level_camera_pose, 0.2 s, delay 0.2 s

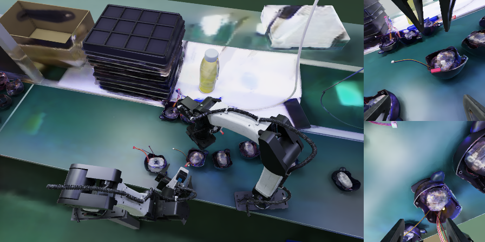R 62 826 372, -6 100 -5, 59 -1 -81, 52. L -17 861 263, 34 32 89, 87 26 -42, 93. Camera 925, -1 86 50, 100 1 0
R516706343494600495559499419052 L496715316534532589587526458093

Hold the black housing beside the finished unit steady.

R515706343494600494559499419051 L504714316528518594595506471094
